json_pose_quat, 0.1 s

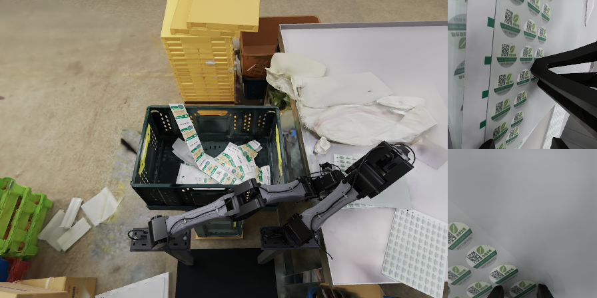R 212 -547 22, 1 0 -100, -75 -66 -1, 28. L 174 -481 35, 10 -84 -53, 6 -53 85, 45. Camera -158 1 1008, 48 0 -88, -1 -100 -1
{"right": {"position": [0.212, -0.547, 0.022], "rotation": [0.003, -0.910, 0.414, -0.002], "gripper": 0.028}, "left": {"position": [0.174, -0.481, 0.035], "rotation": [0.483, 0.874, 0.050, 0.032], "gripper": 0.045}}

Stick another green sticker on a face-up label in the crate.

{"right": {"position": [0.209, -0.546, 0.017], "rotation": [0.005, -0.910, 0.414, 0.003]}, "left": {"position": [0.173, -0.478, 0.027], "rotation": [0.471, 0.880, 0.052, 0.030]}}
